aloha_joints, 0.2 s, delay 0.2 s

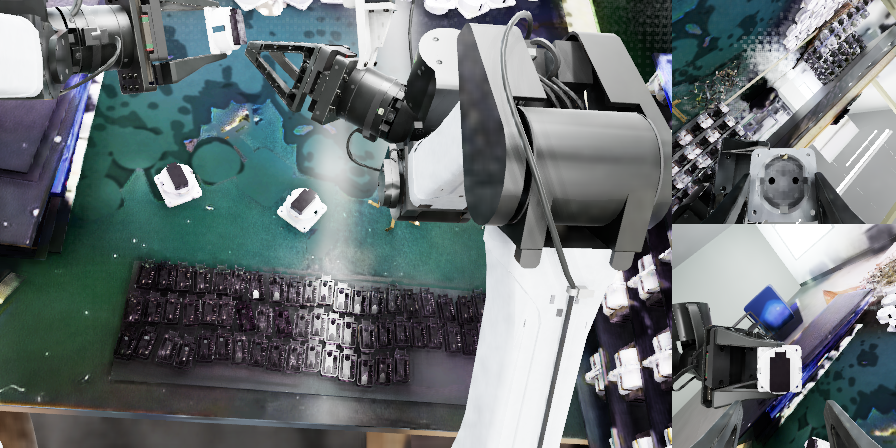R joints -2 129 54 72 -60 39, 471 -31 198, 53 85 -2, 63 -41 -66, 61. L joints 3 123 73 14 63 -104, 494 29 200, 40 -88 -27, 74 14 65, 46. Camera -1 8 699, 48 -16 -86, -8 -99 13
[0.045, 2.142, 1.270, 0.243, 1.106, -1.822, 0.49, -0.039, 2.244, 0.944, 1.264, -1.055, 0.684, 0.65]

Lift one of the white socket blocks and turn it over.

[0.045, 2.144, 1.269, 0.233, 1.109, -1.819, 0.38, -0.023, 2.255, 0.967, 1.262, -1.053, 0.703, 0.64]
